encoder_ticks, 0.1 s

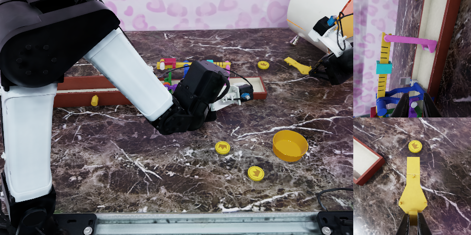R joints -13 94 49 -11 -31 -42, 385 -301 77, 57 40 -72, 61 -79 5, 9. L joints -58 110 46 33 -39 53, 329 -13 70, 88 -21 -42, -46 -18 -87, 20. Camera -219 45 540, 70 1 -72, 0 -100 -2
1899,3112,2606,1919,1691,1574,9,1390,3297,2572,2418,1605,2648,20

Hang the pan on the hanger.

1962,3132,2689,1762,1747,1478,2,1384,3283,2626,2275,1602,2696,19
